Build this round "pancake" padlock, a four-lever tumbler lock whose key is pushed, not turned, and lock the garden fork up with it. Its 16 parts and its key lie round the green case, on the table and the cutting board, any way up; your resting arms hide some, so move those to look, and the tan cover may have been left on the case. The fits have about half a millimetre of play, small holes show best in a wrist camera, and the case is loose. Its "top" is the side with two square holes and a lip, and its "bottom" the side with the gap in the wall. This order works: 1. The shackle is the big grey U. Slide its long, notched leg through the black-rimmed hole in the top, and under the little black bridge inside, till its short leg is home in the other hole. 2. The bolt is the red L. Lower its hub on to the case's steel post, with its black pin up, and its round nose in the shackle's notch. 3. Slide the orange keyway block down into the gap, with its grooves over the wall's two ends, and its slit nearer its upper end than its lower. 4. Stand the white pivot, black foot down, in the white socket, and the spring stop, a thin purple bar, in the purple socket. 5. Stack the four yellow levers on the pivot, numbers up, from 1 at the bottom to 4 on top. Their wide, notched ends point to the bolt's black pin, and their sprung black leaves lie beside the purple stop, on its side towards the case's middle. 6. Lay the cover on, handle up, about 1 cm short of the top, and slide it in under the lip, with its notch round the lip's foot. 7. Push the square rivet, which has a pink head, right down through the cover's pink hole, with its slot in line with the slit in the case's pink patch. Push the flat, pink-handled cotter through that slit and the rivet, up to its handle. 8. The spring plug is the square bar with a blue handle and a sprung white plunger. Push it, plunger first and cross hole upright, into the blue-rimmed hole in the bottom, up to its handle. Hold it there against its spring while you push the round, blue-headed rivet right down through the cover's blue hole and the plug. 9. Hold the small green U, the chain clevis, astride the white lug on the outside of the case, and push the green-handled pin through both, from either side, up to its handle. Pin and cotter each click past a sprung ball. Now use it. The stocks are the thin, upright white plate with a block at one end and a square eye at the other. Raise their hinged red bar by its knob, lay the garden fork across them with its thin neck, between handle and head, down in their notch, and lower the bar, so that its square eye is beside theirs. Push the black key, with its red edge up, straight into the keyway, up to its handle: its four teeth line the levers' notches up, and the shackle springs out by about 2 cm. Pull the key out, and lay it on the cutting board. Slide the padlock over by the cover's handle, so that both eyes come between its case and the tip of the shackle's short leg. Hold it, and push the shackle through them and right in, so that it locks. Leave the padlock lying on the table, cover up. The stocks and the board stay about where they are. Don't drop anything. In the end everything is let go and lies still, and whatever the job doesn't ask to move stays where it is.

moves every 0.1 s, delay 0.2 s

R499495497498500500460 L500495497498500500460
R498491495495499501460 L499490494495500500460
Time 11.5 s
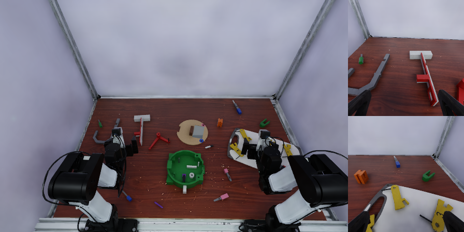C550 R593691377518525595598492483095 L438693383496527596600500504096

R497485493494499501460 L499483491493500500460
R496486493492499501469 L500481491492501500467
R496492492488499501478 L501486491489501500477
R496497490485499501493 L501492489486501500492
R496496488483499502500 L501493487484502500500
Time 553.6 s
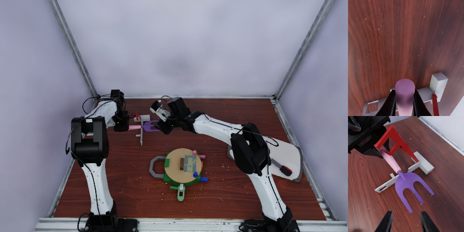C550 R476685398436563544555496584035 L433703408501596526495474596024

L493504506
L493504505
L493504505
L493504507
L493505507
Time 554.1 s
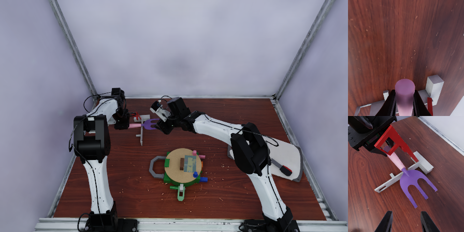C550 R476685398436563545555496584035 L433704411501597526495474596024

L493505504
L493504501
L493502499
L493501499
L493501500
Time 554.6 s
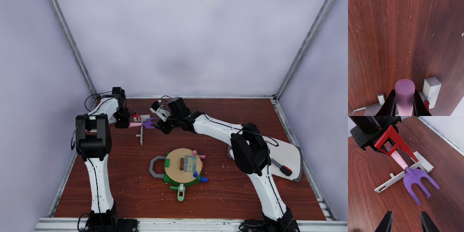C550 R476685398436563545555496584035 L433705413501597526495474597024

L494501500
L496502500
hold
hold
hold
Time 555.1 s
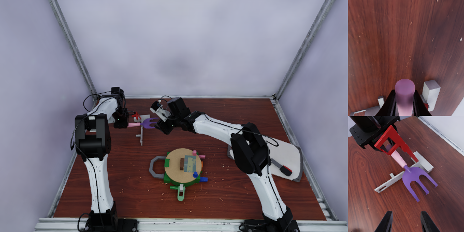C550 R476685398436563545555496584035 L431705413499597525494475597024

hold
L502503500500500501490
L502506500500499502490
L503508500
L503510500
L502511499
L503512498
L503512498
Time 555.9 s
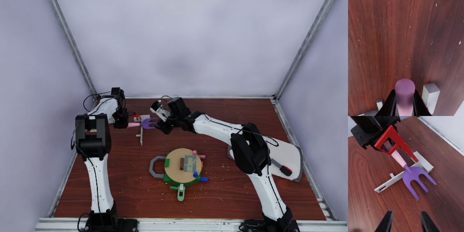C550 R476685398436563545555496584035 L430706414497597526494474596024

L503512498
L504510498
L504508498
L503508498
L504508498
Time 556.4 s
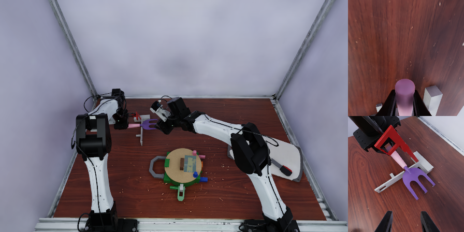C550 R476685398436563545555496584035 L430708414497597526494474596024

L503508498
L503508498
L503508498
L503506497
L503504497
L503503497
L503502497
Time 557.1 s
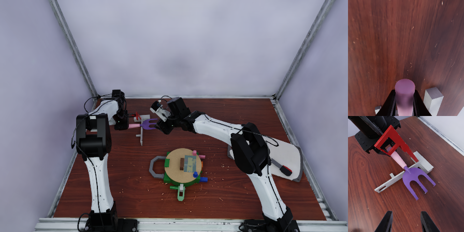C550 R476685398436563545555496584035 L430709414497596527493473596024

L502502497
L502502497
L500502497
L498497500
L496494501
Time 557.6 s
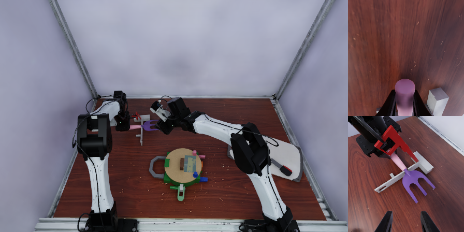C550 R476685398436563545555496584035 L432711413497597525493475597024

L497494501
L498494501
L499494501
L499495502
L499497502501500502490
L499499502
L498500502501500503490
L498502502500499503490
L498504502500499504490
L499503502500499503490
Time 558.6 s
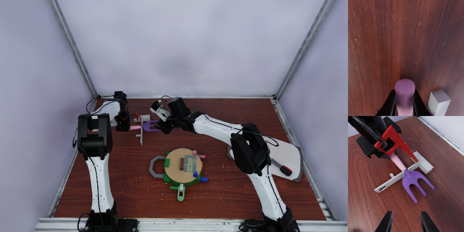C550 R476685398436563545555496584035 L431711413495597525493475597024

L500503502
L500503502
L500504502
L500504502
L500503502
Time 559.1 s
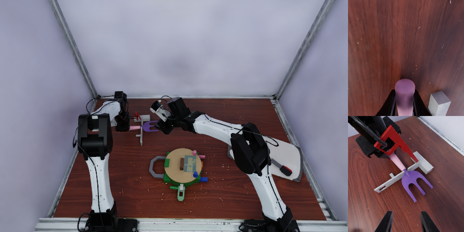C550 R476685398436563545555496584035 L430711413494597524494475597024

L500503502
L500502502
L501501502
L501499502
L501499502
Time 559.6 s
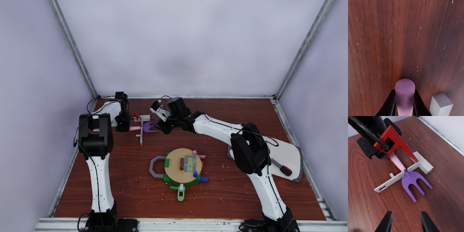C550 R476685398436563545555496584035 L430713413492597524494476597024

L501499502
L501499502
L501499502
L501499502
L500499502
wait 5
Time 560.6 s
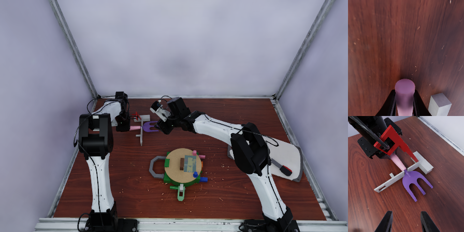C550 R476685398436563545555496584035 L430712413492597524493475597024

L501502500
L502503500
L502504500500501499490
L503505500
L503504499
L503504499
L503504499
L503504499
L503504499
L503504499
L502504499
L501503499
L500502499
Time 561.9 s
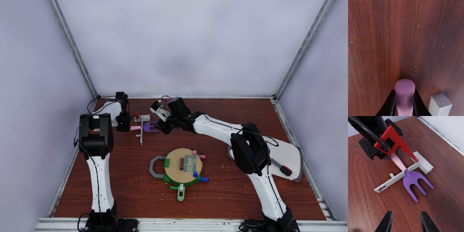C550 R476685398436563545555496584035 L431713414493597525494475596024

L500502499
L500502499
L500502499
L500502498
L500501498
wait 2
L499501498
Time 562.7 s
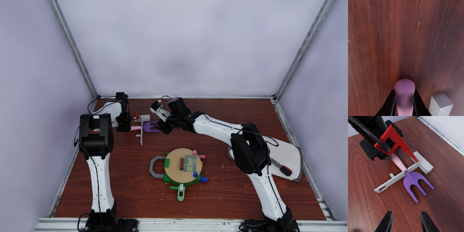C550 R476685398436563545555496584035 L431713414494597525494474596024

L499501498
L499500498
L499500498
R506499503500501500517 L500500499500500500521
R513499506500502499516 L501500500500500500521
R525500511501503496509 L501500500500500500518
R538501516501504494500 L500498502
R540502515501504493500 L498498502
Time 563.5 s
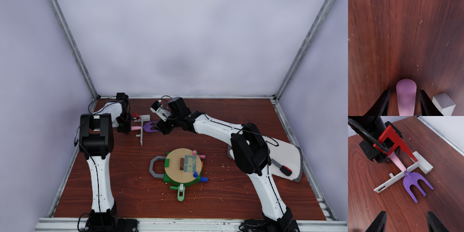C550 R477685399437563545556496583051 L432714413494597525494475597043

R544501512501504492500 L498498502
R544496509501504492500 L498497502
R546491509502504492500 L498497502
R535486506503503494500 L498497502
R537487505502503494500 L496494501
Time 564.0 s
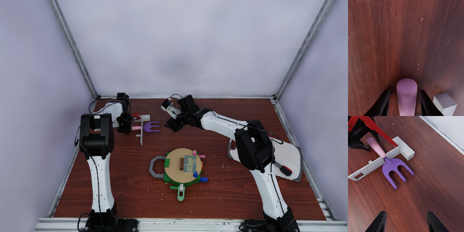C550 R492691406446569548560492579051 L432714413494597525494475597043

R540490503502503493500 L494490500
R547493503501503492500 L493486498500499501500
R538492502501502493500 L494486499
R540491502501503493500 L493479498
R541492500501503493500 L493473498
